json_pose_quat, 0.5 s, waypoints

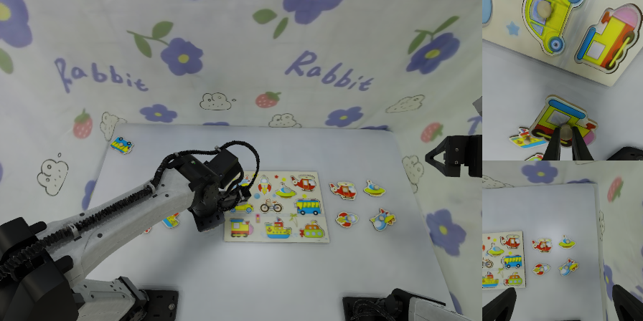R 277 -356 303, 47 -1 -88, -2 -100 0, 94. L 212 142 73, -2 2 -100, -91 -41 1, 12. Camera 56 50 678, 48 1 -88, 3 -100 0
{"right": {"position": [0.277, -0.356, 0.303], "rotation": [0.000, 0.970, -0.011, 0.244], "gripper": 0.094}, "left": {"position": [0.212, 0.142, 0.073], "rotation": [0.004, -0.839, 0.543, 0.015], "gripper": 0.012}}

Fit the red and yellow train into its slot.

{"left": {"position": [0.207, 0.114, 0.081], "rotation": [-0.002, -0.944, 0.331, 0.009], "gripper": 0.000}}
